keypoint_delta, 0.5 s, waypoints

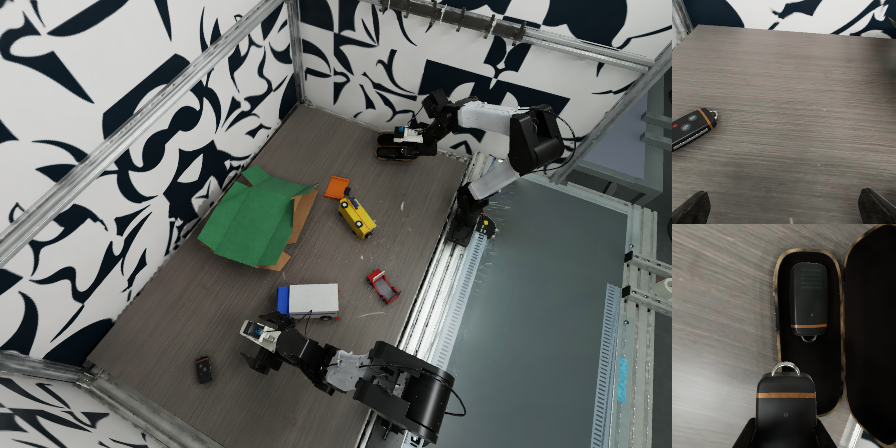R 268 865 790, -31 92 25, 10 -23 97, 31. L -200 866 178, -84 42 35, 37 -3 93, 93. Camera 944, 0 87 50, 100 0 0

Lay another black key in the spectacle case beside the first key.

R497489517492492518488497490
